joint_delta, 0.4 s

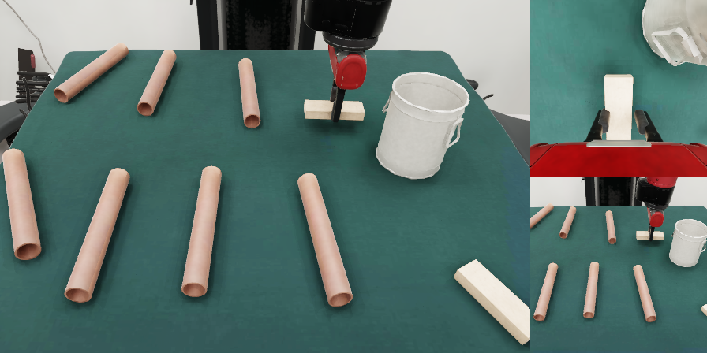R joints -2 -27 0 103 -15 16 22, 509 124 43, 0 -1 -100, 100 0 0, 29. Camera 1063 0 404, -73 3 -68, 0 100 3

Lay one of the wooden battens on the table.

R493507497492505500488489
